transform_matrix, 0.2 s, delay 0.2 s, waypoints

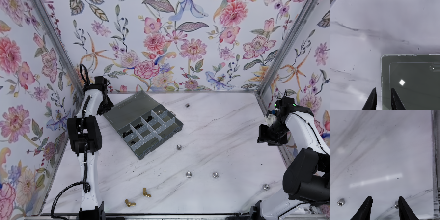R 303 -396 138, 13 0 -99, -26 -97 -3, 40. L 543 384 67, 26 22 -94, 64 -77 0, 23. Camera -124 40 870, 64 0 -76, -1 -100 -1
right matrix: 0.958 -0.255 0.131 0.303 -0.258 -0.966 -0.001 -0.396 0.127 -0.033 -0.991 0.138; gripper: 0.040
left matrix: 0.723 0.638 0.263 0.543 0.598 -0.770 0.223 0.384 0.345 -0.004 -0.939 0.067; gripper: 0.023

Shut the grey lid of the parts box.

right matrix: 0.959 -0.255 0.125 0.303 -0.257 -0.966 0.002 -0.396 0.120 -0.034 -0.992 0.137
left matrix: 0.722 0.640 0.264 0.555 0.601 -0.769 0.220 0.392 0.344 0.000 -0.939 0.031; gripper: 0.022
